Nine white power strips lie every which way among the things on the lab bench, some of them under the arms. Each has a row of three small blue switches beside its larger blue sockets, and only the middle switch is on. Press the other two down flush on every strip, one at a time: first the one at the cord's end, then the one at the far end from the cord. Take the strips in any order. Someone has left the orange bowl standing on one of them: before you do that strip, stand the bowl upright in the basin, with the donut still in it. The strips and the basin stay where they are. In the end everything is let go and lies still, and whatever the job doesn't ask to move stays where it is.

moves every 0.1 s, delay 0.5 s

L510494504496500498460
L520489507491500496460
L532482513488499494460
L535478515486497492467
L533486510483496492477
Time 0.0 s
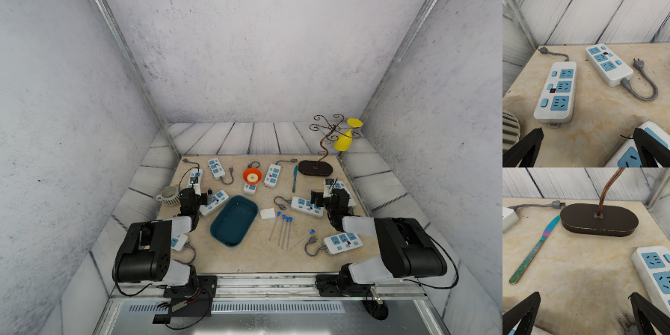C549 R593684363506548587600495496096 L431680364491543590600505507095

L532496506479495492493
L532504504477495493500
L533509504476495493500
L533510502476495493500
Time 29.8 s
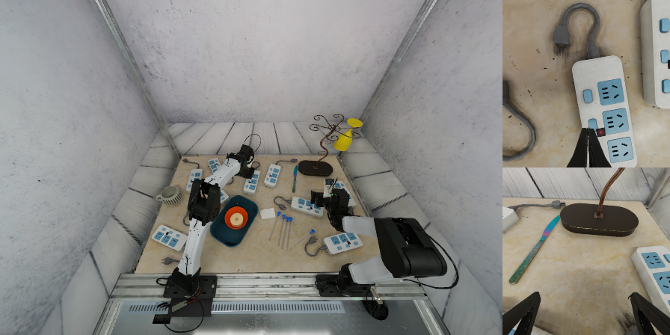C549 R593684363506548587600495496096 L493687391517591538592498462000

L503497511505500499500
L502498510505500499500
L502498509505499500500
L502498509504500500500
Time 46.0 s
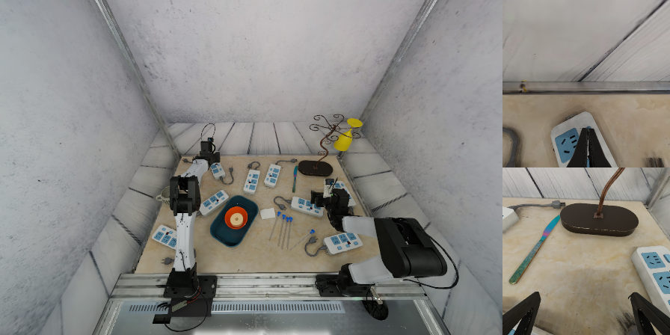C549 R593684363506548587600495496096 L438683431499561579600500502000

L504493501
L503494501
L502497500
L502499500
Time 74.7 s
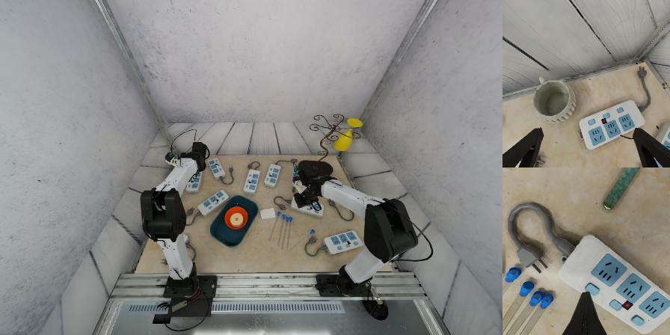C549 R562688347494598520595500531000 L408659373429565528531494595095

R504501496
R502500496
R501500497
hold
hold
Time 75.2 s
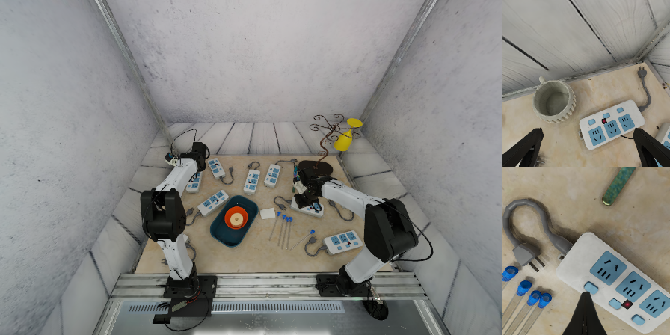C549 R563689346494598519595500530000 L408659373429565528531494595095

hold
hold
hold
R501502504501500499500
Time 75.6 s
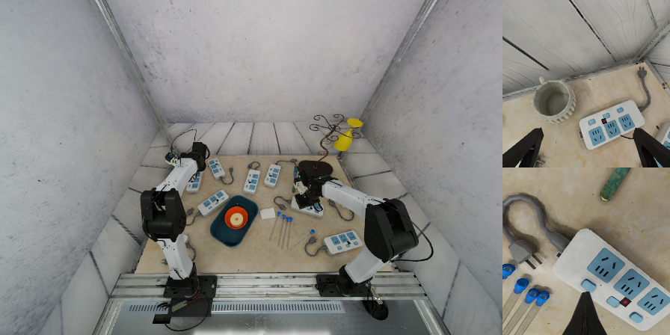C549 R563689346495598518595500530000 L408659373429565528531494595095

R503504507502500498500
R503507505501500497500
R503511503499500497500
R502515502497500497500
R502519501496500498500
R502521500495500498500
R502521500495500498500
R501521498495500498500
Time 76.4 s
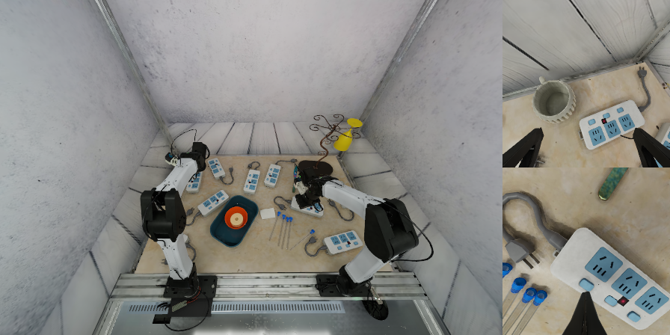C549 R564689346496598518595499531000 L408659373429565528531494595095

R501521497495500498500
R501520496495500498500
R502520494494500497500
R500509498498500499500
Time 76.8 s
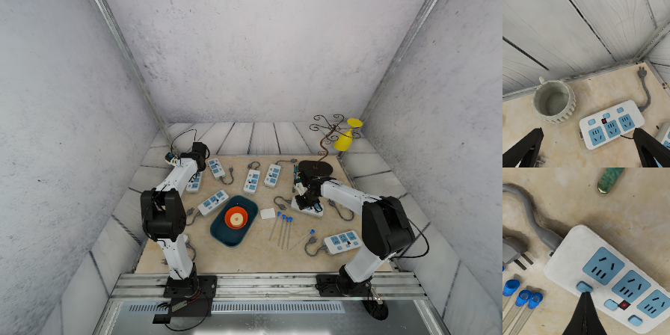C549 R565692345497599515595498531000 L408659373429565528531494595095

R499498501501500500500
R504486501504502501500
R508475501506504502500
R521473495503508502500
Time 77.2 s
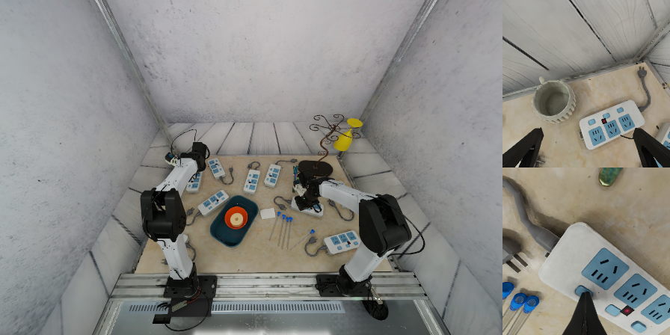C549 R565694345498599513595498531000 L408659373429565528531494595095

R532479487497511501500
R526493485494509500500
R527502481490509499500
R528504479489510499500
R527506480489510500500
R524508482489509500500
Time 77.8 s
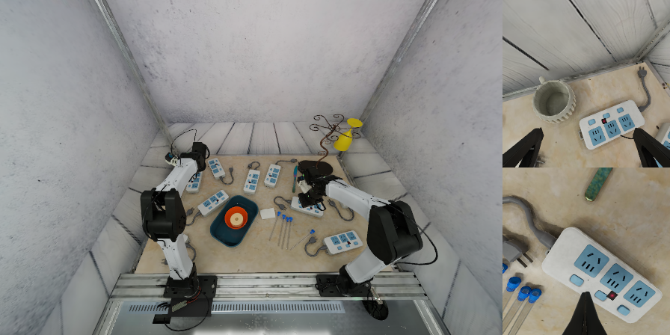C549 R569686346497598520596498526000 L408659373429565528531494595095

R512513486490505500500
R503519490490503501500
R499524492490501501500
R498529492488501500500
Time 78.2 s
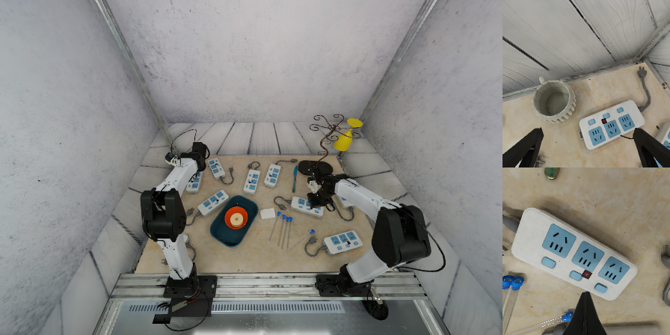C549 R579685342500599513599498516000 L408659373429565528531494595095

R498527491489501500500
R498525491490501500500
R498523491491501500500
R498523491490501500500
